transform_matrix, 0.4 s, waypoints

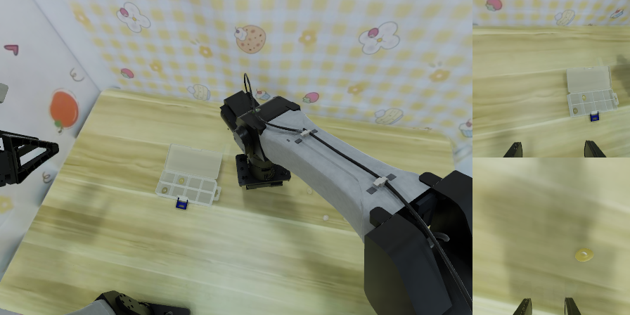R 304 9 50, 0 0 -100, 21 -98 0, 26. L 260 371 253, 62 -33 -72, -25 -94 22, 49. Camera 101 11 615, 41 10 -91, 11 -99 -6
right matrix: 0.977 0.212 0.002 0.304 0.212 -0.977 0.002 0.009 0.002 -0.002 -1.000 0.050; gripper: 0.026
left matrix: 0.748 -0.250 0.615 0.260 -0.043 -0.943 -0.331 0.371 0.663 0.221 -0.716 0.253; gripper: 0.049

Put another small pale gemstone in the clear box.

right matrix: 0.967 0.256 -0.010 0.306 0.255 -0.967 -0.002 -0.086 -0.010 0.000 -1.000 0.055; gripper: 0.027
left matrix: 0.747 -0.250 0.616 0.260 -0.043 -0.943 -0.330 0.371 0.663 0.220 -0.715 0.253; gripper: 0.048
